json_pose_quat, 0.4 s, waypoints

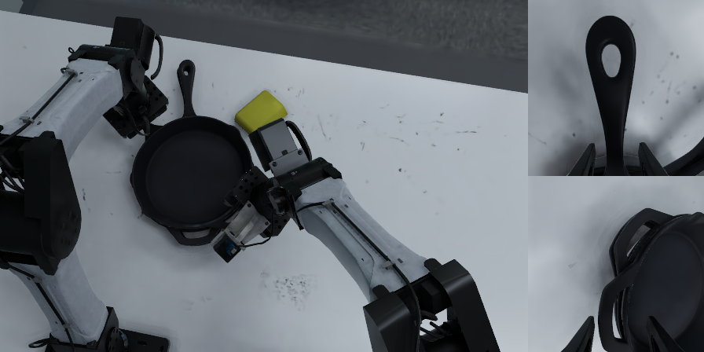R 265 57 69, -2 51 -86, 45 77 44, 50. L 408 281 59, 17 16 -97, 81 -59 4, 41. Camera 58 -25 811, 35 7 -93, 19 -98 0
{"right": {"position": [0.265, 0.057, 0.069], "rotation": [0.072, -0.223, -0.939, -0.253], "gripper": 0.050}, "left": {"position": [0.408, 0.281, 0.059], "rotation": [0.033, -0.884, -0.454, -0.111], "gripper": 0.041}}

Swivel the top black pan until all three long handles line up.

{"right": {"position": [0.261, 0.057, 0.054], "rotation": [0.076, -0.227, -0.941, -0.240], "gripper": 0.049}, "left": {"position": [0.410, 0.287, 0.060], "rotation": [0.037, -0.875, -0.466, -0.125], "gripper": 0.040}}
